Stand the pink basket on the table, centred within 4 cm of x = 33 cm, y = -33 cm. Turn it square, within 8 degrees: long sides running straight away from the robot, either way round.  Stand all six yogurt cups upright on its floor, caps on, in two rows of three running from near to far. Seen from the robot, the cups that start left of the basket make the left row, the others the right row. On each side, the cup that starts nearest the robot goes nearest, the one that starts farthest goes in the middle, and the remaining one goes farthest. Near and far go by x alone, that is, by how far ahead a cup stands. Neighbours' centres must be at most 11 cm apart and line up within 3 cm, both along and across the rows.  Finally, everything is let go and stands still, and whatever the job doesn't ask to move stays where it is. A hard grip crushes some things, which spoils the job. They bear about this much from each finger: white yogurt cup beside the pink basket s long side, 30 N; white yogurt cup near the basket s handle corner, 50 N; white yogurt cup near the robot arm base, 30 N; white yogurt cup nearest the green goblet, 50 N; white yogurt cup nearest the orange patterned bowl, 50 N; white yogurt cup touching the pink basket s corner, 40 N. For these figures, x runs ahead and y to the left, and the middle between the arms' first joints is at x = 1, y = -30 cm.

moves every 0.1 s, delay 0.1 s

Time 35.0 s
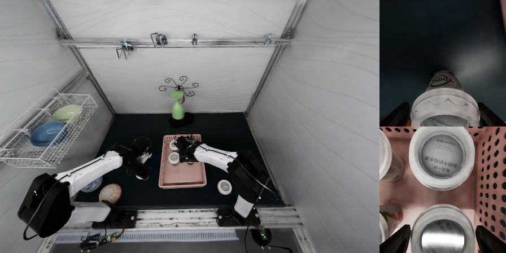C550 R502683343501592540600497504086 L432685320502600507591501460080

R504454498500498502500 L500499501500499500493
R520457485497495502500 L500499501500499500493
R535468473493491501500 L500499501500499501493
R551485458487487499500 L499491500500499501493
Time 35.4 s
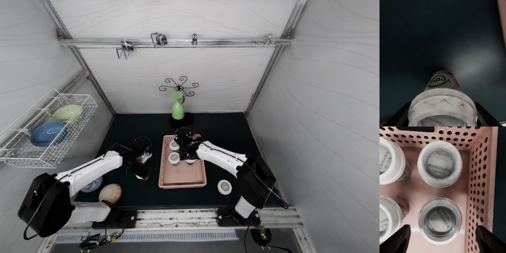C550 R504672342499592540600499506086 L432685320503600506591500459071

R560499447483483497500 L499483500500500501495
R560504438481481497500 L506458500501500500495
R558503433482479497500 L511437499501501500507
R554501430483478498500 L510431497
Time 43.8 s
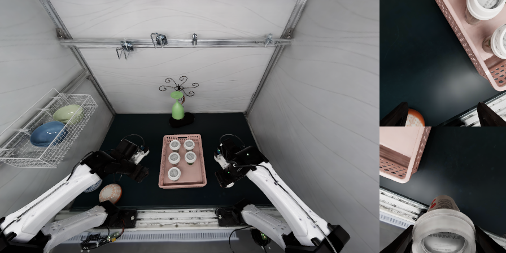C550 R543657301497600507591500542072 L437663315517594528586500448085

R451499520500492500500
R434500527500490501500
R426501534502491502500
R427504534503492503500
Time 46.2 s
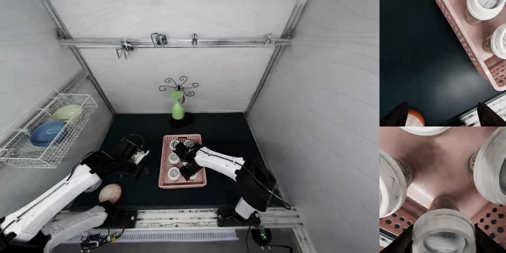C550 R502683318496600505577500563072 L437663315517594528586500448085

hold
hold
R500500499500499500515
R500500499500499500515
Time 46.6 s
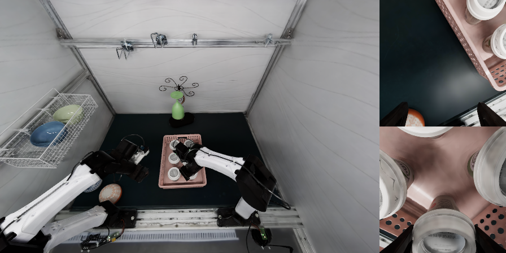C550 R502683318496600506577500563074 L437663315517594528586500448085

R500499499500500500509
hold
R501492499
R501484499
R506462499501500501500
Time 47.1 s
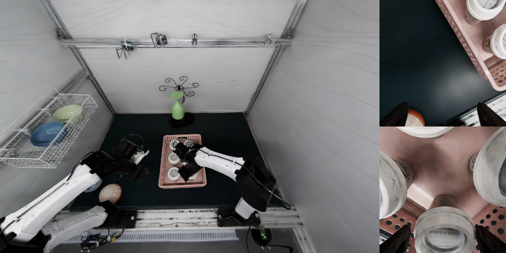C550 R502683318496600505577500563086 L437663315517594528586500448085

R509441500503500503500
R528436499509501508500
R548442496513502511500
R559465492513503510500
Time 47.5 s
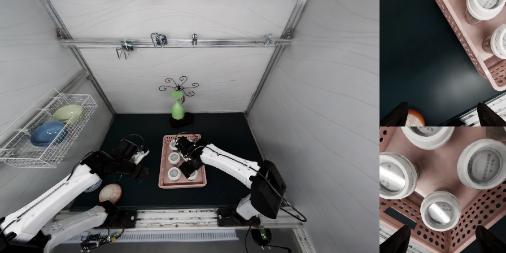C550 R507666319487598514579501561086 L437663315517594528586500448085

R555484491512501508500
R534496495509499505500
R517498500507498503500
R502496504505497503500
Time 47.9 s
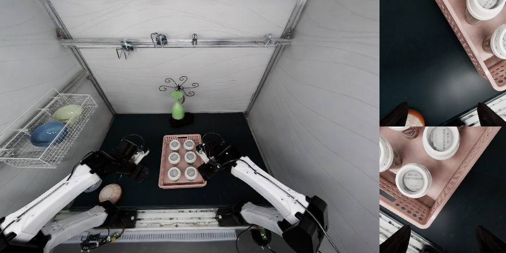C550 R524662315484596524582500558086 L437663315517594528586500448085

R498496504504497503500
R497496503503498502500
R497496503503499502500
R497495503502499502500
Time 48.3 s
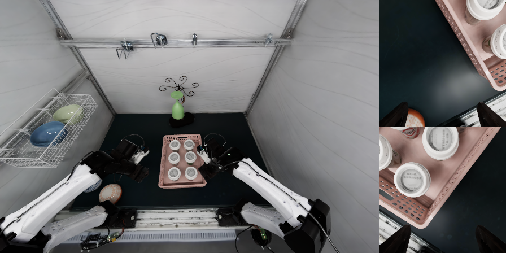C550 R524663315483596524580499559086 L437663315517594528586500448085

R498495503502499502500
R498496502502499502500
R498496502
R498497501
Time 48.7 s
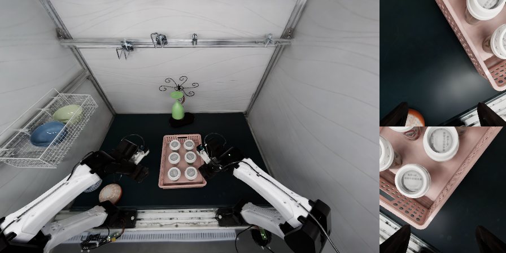C550 R523662316482595526580499560086 L437663315517594528586500448085

hold
hold
hold
hold
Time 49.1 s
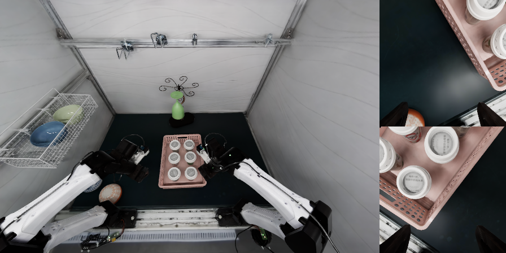C550 R523662316481595526580499560086 L437663315517594528586500448085

hold
hold
hold
hold
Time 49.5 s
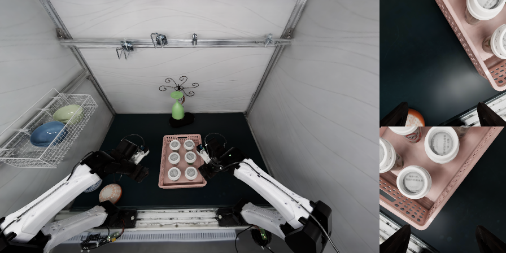C550 R523662316481595526580500560086 L437663315517594528586500448085

hold
hold
hold
hold
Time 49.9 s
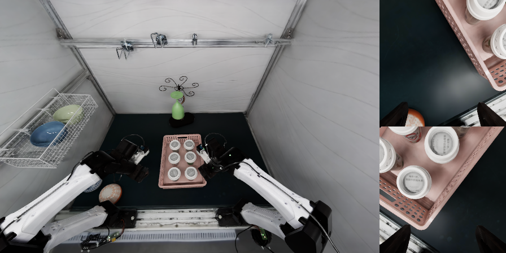C550 R523662316481595526580500560086 L437663315517594528586500448085

hold
hold
hold
hold
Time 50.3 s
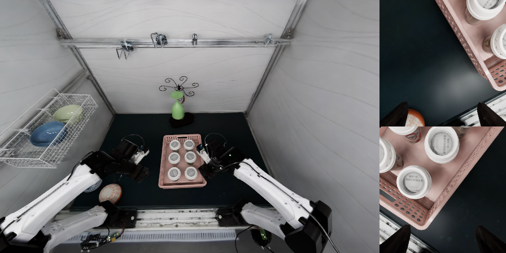C550 R523662316481595526580500560086 L437663315517594528586500448085

done
